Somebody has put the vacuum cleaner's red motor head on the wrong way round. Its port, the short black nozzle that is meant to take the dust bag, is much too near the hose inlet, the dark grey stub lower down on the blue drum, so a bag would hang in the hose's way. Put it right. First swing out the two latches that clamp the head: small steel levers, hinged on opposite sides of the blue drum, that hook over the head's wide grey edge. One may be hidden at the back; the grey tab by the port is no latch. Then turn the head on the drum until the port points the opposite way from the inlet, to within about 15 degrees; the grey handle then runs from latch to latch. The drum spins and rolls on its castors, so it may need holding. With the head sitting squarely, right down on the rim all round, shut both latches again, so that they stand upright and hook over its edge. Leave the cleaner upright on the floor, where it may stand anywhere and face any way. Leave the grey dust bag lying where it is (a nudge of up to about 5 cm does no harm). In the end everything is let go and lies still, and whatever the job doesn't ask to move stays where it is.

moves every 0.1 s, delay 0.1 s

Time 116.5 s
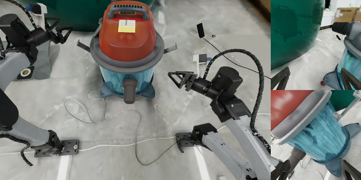C561 R548613335423519561558560555092 L426597389563503577577497437094

R520495505514495493500 L485497481502494500500
R521495508515495493500 L486497480503495500500
R523494511515497493500 L487500480502495500500
R522493517517498493500 L489502480502496500500
R519491521518498492500 L493504480502497500500
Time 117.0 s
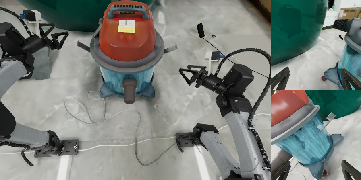C561 R561612342429516568567545559092 L421599382559503581581497441094

R517491522518498492500 L495505481502497500500
R515493528518499491500 L499507484502498500500
R512493532518500491500 L503508486502498500500
R509492531517500491500 L504508489
R508491534517502491500 L506507490
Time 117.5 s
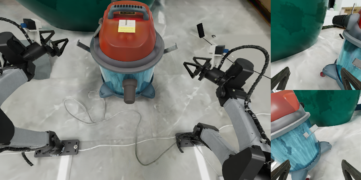C561 R568613354431511572571530563092 L420604377558503582582496443094

R507488536518503491500 L506504492503499501500
R506490537517504491500 L508503492503499501500
R503491526513503493500 L506500493503499501500
R501491521511503494500 L505499494503498501500
R500491518510502495500 L503498494503498501500
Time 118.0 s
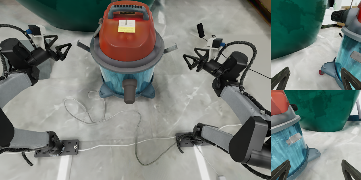C561 R571612367435506576576514564092 L423608375558503582582496443094

R499495519508502495500 L503499494
R499499517506502496500 L503499495
R498499514505502497500 L503499495
R499498510504501498500 L502498495
R499499509503501498500 L502499495
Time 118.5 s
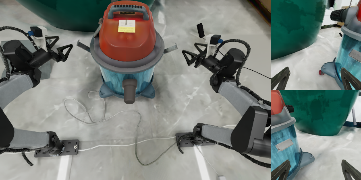C561 R572611374438503578578506562092 L424609375557502582582497443094

R498499509503501498500 L502499495
R497500510503500498500 L503499495
R497501511502500498500 L503499495
R498502508 L502498495
R498501504 L501498495
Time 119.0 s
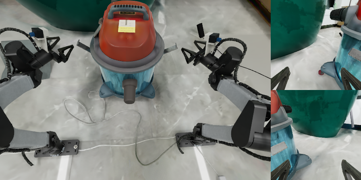C561 R571611377439501579579503561092 L424610375557502582582497443094

R498501502 L500497495
R498501501 L501497495
R497501501 L501497495
R497502501 L501497497
R498502501 L500498498
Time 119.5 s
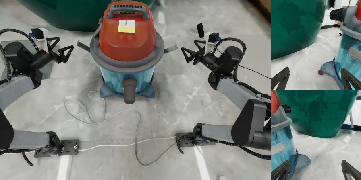C561 R571611377439501579579502561092 L425610374557501582582498443094

R499502501
hold
hold
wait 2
R489502500 L510500501
R478504499 L520499502500501500500
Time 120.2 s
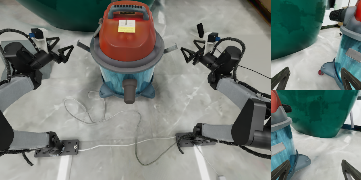C561 R571611378439501579579501561092 L425610374556501583583498444094

R471500499 L528496502
R473495499 L528493502
R478489499 L524489502
R479483498500503500500 L521486503
R479479497501503500500 L521485503
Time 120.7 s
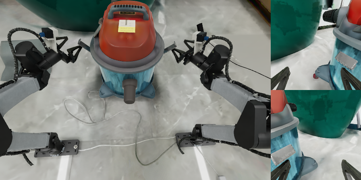C561 R558611378437503577577502563092 L436609374557501582582498443094

R478480497 L521484503
R481486497 L520487503
R484490497 L518490503
R489493497 L513492503
R493494497 L510493503
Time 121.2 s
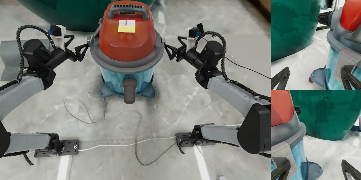C561 R549607378438503578578501562092 L444606374557501582582498443094

R493494496 L507493503
R492494495 L509493502
R492494494 L509493501
R493494494501497500500 L509493500500503500500
R500494492501496500500 L502493498500504500500
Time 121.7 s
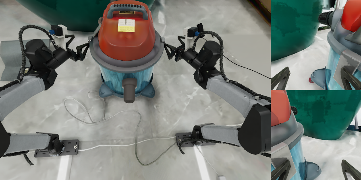C561 R549607379442503581581501558092 L444606375554502584584498446094

R508494491501496501500 L495493497500504500500
R520494483501496501500 L483493488500504500500
R528495476501496501500 L475493481500504500500
R524499476500497500500 L477495481500503500500
R517506475498496500500 L484502480498504500500
